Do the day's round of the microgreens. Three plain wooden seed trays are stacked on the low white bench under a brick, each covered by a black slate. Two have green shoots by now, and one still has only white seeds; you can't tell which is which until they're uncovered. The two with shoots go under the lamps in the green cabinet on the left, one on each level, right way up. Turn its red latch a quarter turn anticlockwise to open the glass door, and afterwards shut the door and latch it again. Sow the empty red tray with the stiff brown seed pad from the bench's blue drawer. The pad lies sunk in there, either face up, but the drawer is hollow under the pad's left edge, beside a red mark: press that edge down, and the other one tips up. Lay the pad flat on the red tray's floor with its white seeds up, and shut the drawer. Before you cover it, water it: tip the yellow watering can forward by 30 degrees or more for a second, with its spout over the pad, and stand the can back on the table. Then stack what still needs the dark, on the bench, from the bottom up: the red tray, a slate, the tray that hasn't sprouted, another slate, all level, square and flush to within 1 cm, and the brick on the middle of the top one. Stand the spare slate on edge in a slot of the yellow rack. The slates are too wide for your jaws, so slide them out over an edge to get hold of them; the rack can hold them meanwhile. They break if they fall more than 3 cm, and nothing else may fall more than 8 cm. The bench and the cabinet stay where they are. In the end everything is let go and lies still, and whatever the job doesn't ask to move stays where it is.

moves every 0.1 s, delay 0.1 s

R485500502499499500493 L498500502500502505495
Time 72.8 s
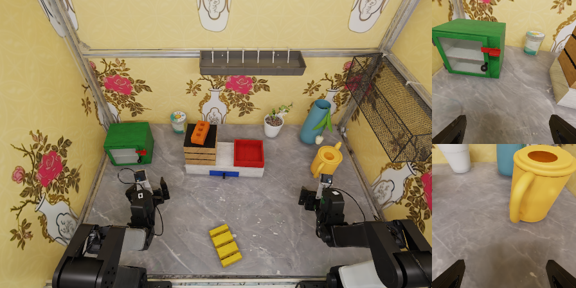C550 R595711368515546588599500484087 L436698373484528595598494518088

R470500503497499501493 L496500504500503510495
R459500505496499501500 L495499506500505515500
R473498506498502501500 L495497505500504512500
R478500505497505501493 L495494506501504513494
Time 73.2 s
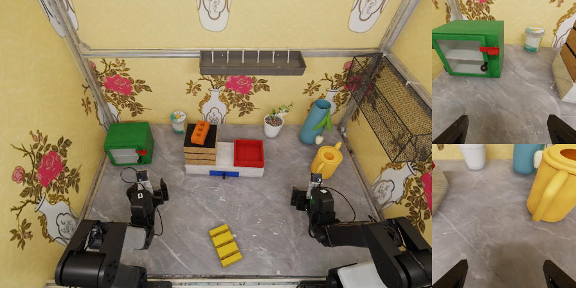C550 R582710369509547588600500490081 L435700373485528595599504515083

R475503503496506500493 L496493508502505515494
R465502505495504500500 L495493510502506517500
R461500506496504500493 L494492511502507519495
R465501505495505500493 L494489512503507519495
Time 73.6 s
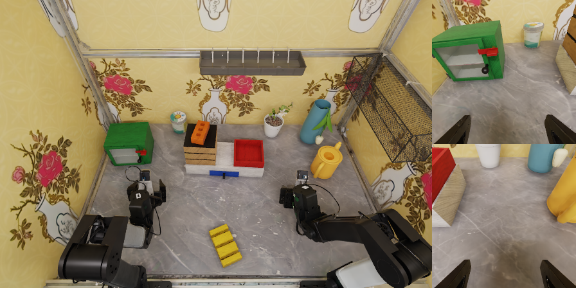C550 R569710371507551586600501492071 L433701374486528595598519509076

R466503504495505500500 L495487513503507519500
R466504503494505500492 L496488512503508519494
R466504503494505499492 L496489512502508520494
R465504503494505499500 L495490512502508520500
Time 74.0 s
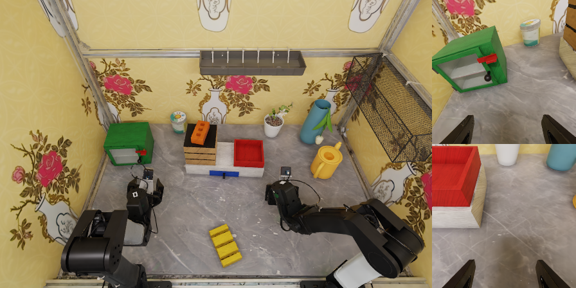C550 R556711373506554584600502492062 L432700376488525596594533503070

R465504503495505499493 L496491512502508520495
R465504502495504498493 L496491512502508520495
R465504502495504498500 L496491511502507519500
R465504502495504498492 L496491511502507519494
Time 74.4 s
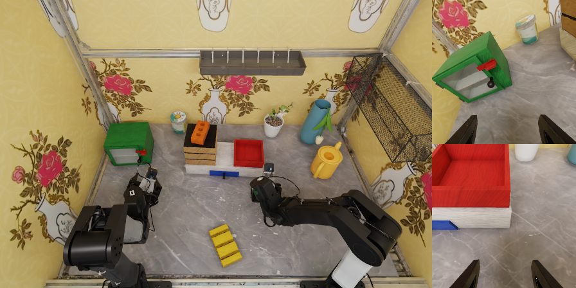C550 R542711375504558582600502493056 L431700379490524597587550497065

R465504502495504498492 L495491511503507519494
R465504502495504498500 L495492511502508520500
R465504502494503497493 L495492511502508520495
R465504502494503497493 L495491511502508520495
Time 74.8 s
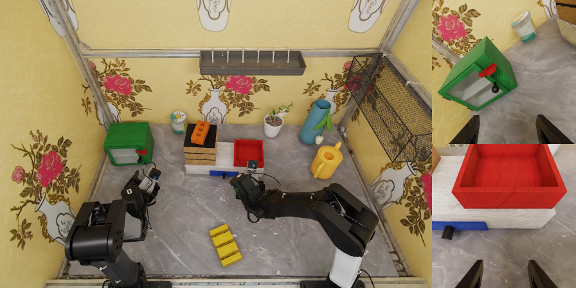C550 R527711377503561579600504493045 L429699381492523597576564491058

R465505501495503496500 L496492511502508519500
R466507501495502496492 L495493511502508520494
R466509501495502496492 L495493511502508521494
R472509502495502496500 L496493511502508519500
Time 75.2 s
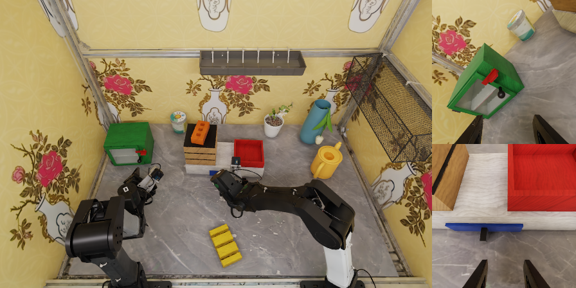C550 R512711380501564577600505494035 L428699383495521598563577486050

R484516512496503496500 L495493512501508521495
R496523519497503495500 L495493512501509523495
R504522516497503495500 L495496509501507518500
R507516509497502496500 L495500509499508519494
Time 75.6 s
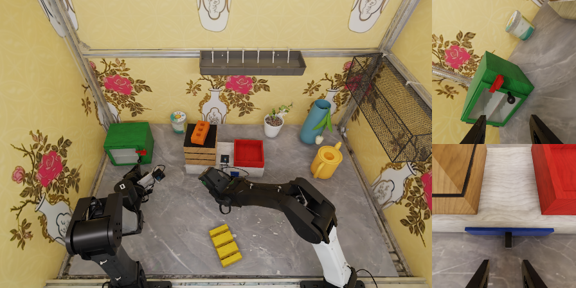C550 R507716384504566575600503492035 L426697386499519598544588484044

R505506504499501497500 L495501509498509522494
L494499512499510525492
L494500512499510527495
L495503512497510526492
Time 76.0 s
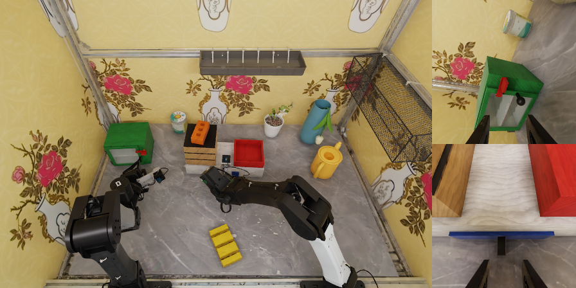C550 R508717385505567574600503492035 L424696389502518598524595482036

L495504513497510526494
L496505515498508519500
R502503500 L499507516498506512500
R502504500 L501509514497504506500
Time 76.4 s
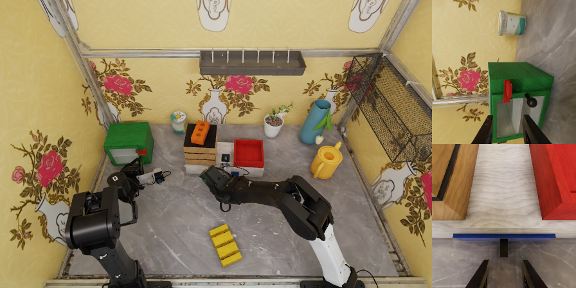C550 R507717385504567574600502492035 L423696393505519598503598481031

R502502500 L501506512498502503500
L502504511499502502500
R501498501 L501505511
R501498501 L502505511
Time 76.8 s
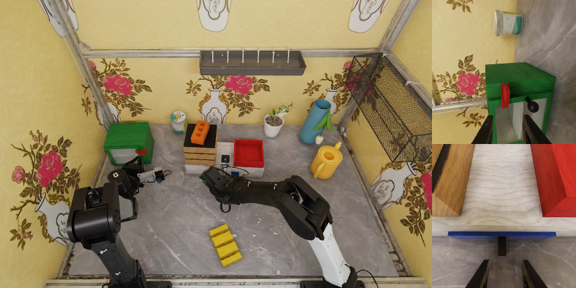C550 R508718385505567574600501492035 L423697396506520598500598480031

L503503512
L503502509
L502502506
L500503503
